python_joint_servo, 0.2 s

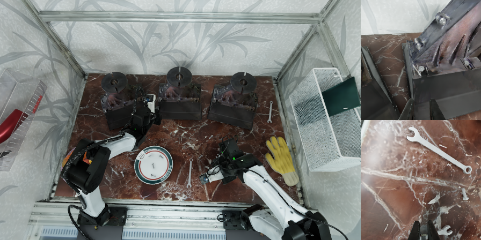R joints 24 73 41 -47 -16 -91, 189 -170 69, 5 33 -94, 89 41 19, 10. L joints -24 114 58 29 -9 -10, 487 106 94, 86 -25 -45, -22 -97 11, 19. Camera 28 -32 927, 43 2 -90, 3 -100 -1
right.servo_j([0.412, 1.271, 0.711, -0.820, -0.283, -1.591])
right.gripper.move(0.010)
left.servo_j([-0.421, 1.983, 1.019, 0.505, -0.159, -0.179])
left.gripper.move(0.019)

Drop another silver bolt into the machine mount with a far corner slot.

right.servo_j([0.351, 1.305, 0.778, -0.624, -0.393, -1.455])
right.gripper.move(0.000)
left.servo_j([-0.470, 1.788, 0.987, 0.171, -0.223, -0.322])
left.gripper.move(0.024)
